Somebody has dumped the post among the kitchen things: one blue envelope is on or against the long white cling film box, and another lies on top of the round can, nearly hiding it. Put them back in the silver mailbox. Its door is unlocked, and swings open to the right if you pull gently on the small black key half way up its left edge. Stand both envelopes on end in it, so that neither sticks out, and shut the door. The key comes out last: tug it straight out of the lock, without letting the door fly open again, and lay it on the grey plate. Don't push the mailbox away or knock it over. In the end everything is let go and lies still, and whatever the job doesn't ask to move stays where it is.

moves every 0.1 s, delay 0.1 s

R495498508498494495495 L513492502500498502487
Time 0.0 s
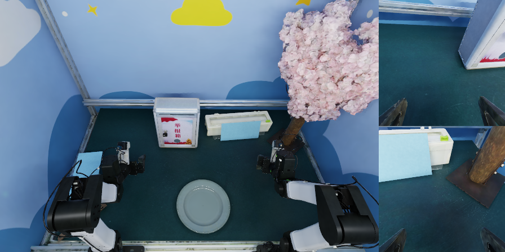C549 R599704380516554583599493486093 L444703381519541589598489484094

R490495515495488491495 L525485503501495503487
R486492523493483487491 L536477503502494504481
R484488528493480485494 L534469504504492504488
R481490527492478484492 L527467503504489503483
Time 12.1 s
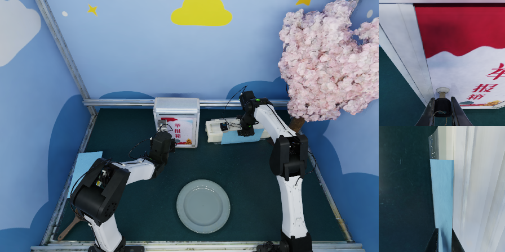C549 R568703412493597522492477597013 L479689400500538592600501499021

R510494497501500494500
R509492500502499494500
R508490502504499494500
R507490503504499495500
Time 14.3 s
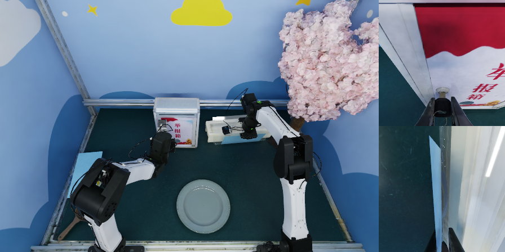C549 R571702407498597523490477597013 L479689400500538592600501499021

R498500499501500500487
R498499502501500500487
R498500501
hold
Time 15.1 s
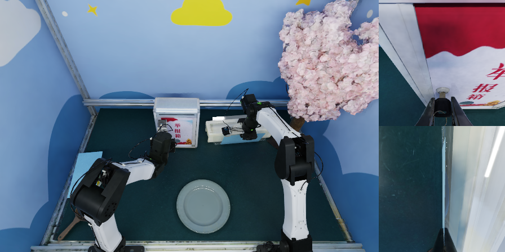C549 R570702407498597524490476597001 L479689400500538592600501499021

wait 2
R501494498 L500500498501499500490
R501487497 L500500497501498500490
R501482493 L500500494500495500490
R500475491502501500500 L501501492500493499490
R500471488504501501500 L500501490500491499490
R499472485505501501500 L499501489499490499490
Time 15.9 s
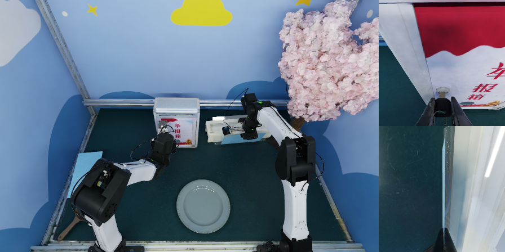C549 R570699405498597524489476596001 L479689398496537593600501503021

R499478481506501501500 L500500489499490499490
R498484481507501501500 L500501489499489499490
R497486482509501501500 L500501489499489499490
R497484485510502501500 L500500490499489499490
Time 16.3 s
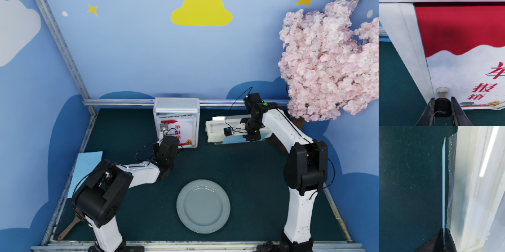C549 R570692398497596529489471595001 L479689395488537592599501513021

R498487494509502501500 L499501494498492499490
R498488496509502501500 L499500495498492499490
R499491496508502501500 L500500495498493499490
R499493492507502501500 L501501494499493500490
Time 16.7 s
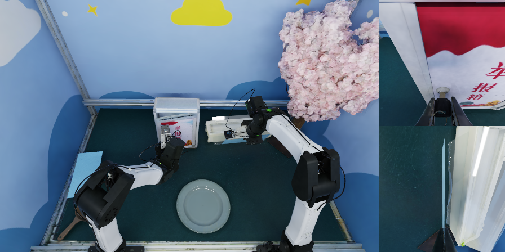C549 R569688393496593537489463592001 L480689393482537591598500520021

R499492497506502501500 L500500496499494500490
R499492499506502501500 L499501497499494500490
R499494500505502501500 L499500498499495500490
R500496496504502501500 L500501498499495501490
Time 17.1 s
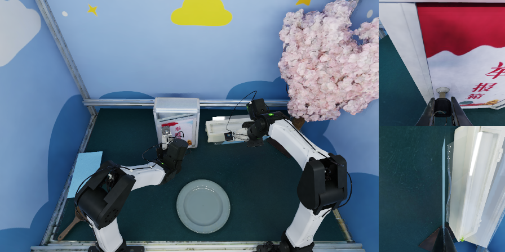C549 R568685391495591541489459590001 L481689391478538590597500524021

R499494496504502501500 L501500498499495501490
R500493496505502501500 L501500498499495501490
R499494497505502501500 L500501499500495501490
R500497499503502501500 L500501500500496500490
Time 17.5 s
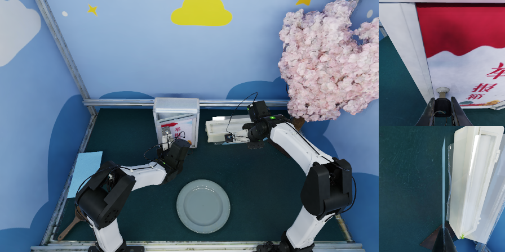C549 R568684388495590544489456589001 L481689390475538589596500527021

R500498503502502500500 L500501502500497500490
R501500504 L500501502
R501500504 L501500502
R500500504 L501501502
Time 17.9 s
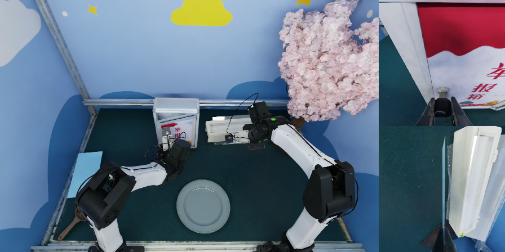C549 R568683387495589545490455589001 L481689389474538589596500528021

R500500503 L501500502
R500500503 L501501502
R500501502 L501500502
L501500502
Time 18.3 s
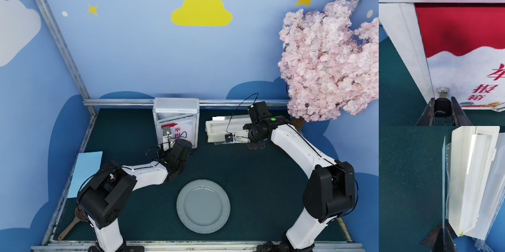C549 R568683388496589546491454588001 L481689390472538588595501530021

L502500501
L502500501
hold
hold
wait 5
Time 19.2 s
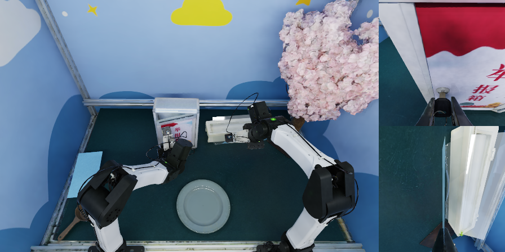C549 R568683388496589546491454588001 L480689390472538588595501530021

hold
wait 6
R494495495499497505500 L501500500500500500520
R487491490498495509500 L501500500500500500520
R482487485497493513500 L502488493500500500518
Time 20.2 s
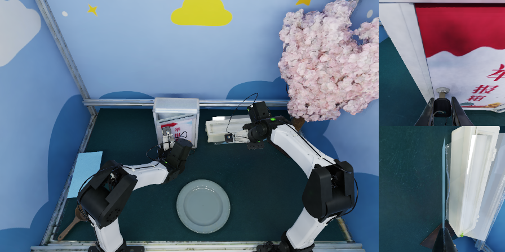C549 R567683388494589546491454588001 L481688390472538588595501530030

R479483481497491516500 L501478484
R479478478497491517500 L498477483499507501500
R477474476498490518500 L494474484501515500500
R478475475497490518500 L489480488502521501492
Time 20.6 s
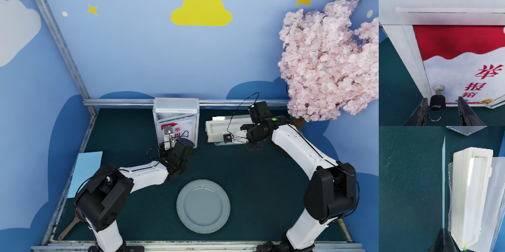C549 R561681385480589542491456589001 L482684388476538589596499526039

R479477475496490518500 L487490491501525503492
R480479475495490517500 L491492495501528503490
R479479475496490518500 L497490495502530502494
R479476475496490518500 L500486494503532501492
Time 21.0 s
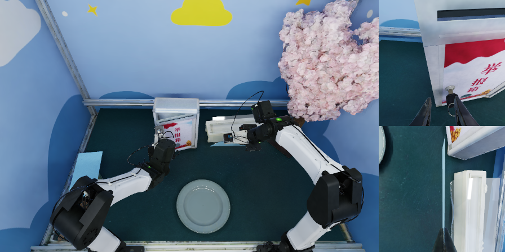C549 R555677380463586536491458590001 L476682386493539592600499507029

R479474475497490518500 L502486493504533501495
R479475474496490518500 L502487491504533501492
R479476474496490518500 L503489489504534502495
R479476473496490519500 L504490488503535502492
